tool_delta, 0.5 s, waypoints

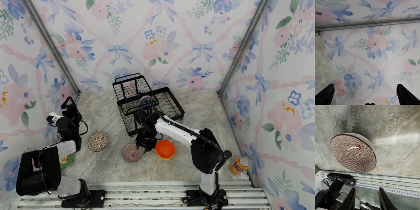R -72 765 329, -36 90 -24, 92 29 -28, 36. L -458 647 535, -31 -9 95, 12 -99 -6, 93. Camera 895, 1 77 64, 100 -2 0

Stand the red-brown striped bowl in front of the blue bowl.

R504511519494499504499 L500500500500500500500
